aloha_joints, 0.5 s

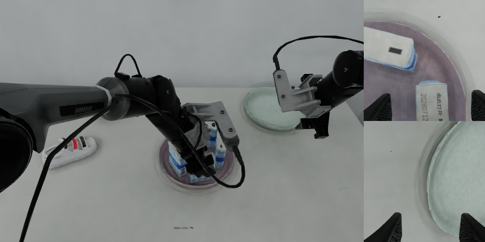R joints 3 111 -80 2 38 -91, 469 -258 93, 43 3 -90, 90 5 43, 46. L joints -34 119 -84 -28 43 65, 360 -23 69, 9 -45 -89, -98 -20 0, 62. Camera 15 26 527, 71 0 -70, 0 -100 0
[-0.598, 2.079, -1.474, -0.493, 0.758, 1.128, 0.66, 0.044, 1.944, -1.398, 0.034, 0.658, -1.595, 0.49]

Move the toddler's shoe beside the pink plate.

[-0.576, 1.997, -1.542, -0.416, 0.905, 1.040, 0.66, 0.044, 1.944, -1.398, 0.034, 0.658, -1.595, 0.49]
